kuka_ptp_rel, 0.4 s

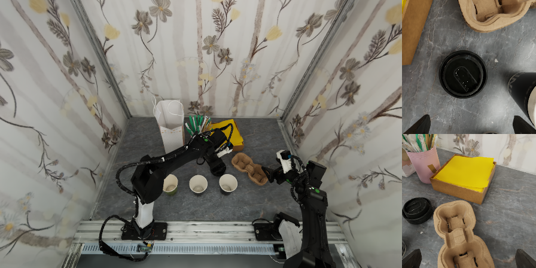R joints -26 42 32 -30 -48 -32, 253 -285 190, 78 45 -43, 50 -87 -1, 93. L joints -47 109 93 -54 6 13, 291 -28 131, 16 -31 -94, -88 -48 1, 84. Camera -128 56 883, 63 -1 -78, 0 -100 1

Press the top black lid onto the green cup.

R: GRIP(93.4)
L: PTP_REL {A1 -0.13, A2 15.48, A3 22.12, A4 -13.49, A5 -1.36, A6 1.89}
L: GRIP(82.7)
